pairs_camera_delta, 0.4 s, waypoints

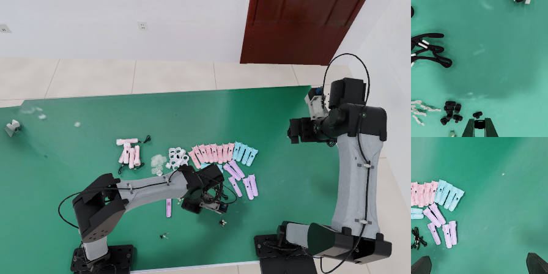R 299 -13 695, -4 8 100, 100 -3 5, 92. L -29 244 859, 6 50 86, -35 82 -45, 11. Camera 900, 0 -52 -85

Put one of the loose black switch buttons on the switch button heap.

R: position x=+0 y=+0 z=+0 | L: position x=+23 y=-19 z=+15 rotation rx=+0.2 ry=+2.8 rz=+7.3 grip=-3
